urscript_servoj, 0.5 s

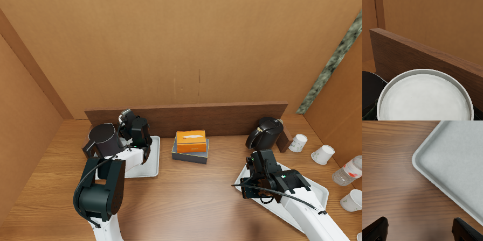R joints 8 62 50 -60 2 7, 220 -227 152, 32 0 -95, 1 -100 1, 54. L joints -9 112 65 39 -48 -9, 528 295 226, 77 63 -9, 64 -77 7, 59. Camera -43 31 820, 69 0 -73, -2 -100 -2
servoj([0.1452, 1.0746, 0.8651, -1.0435, 0.0423, 0.1159]) # right
rq_move(97) # right
servoj([-0.1526, 1.9537, 1.1388, 0.6796, -0.8345, -0.1629]) # left
rq_move(83) # left

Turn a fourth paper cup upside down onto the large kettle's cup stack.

rq_move(99) # right
servoj([-0.1520, 1.9665, 1.1168, 0.6769, -0.8424, -0.1696]) # left
rq_move(114) # left
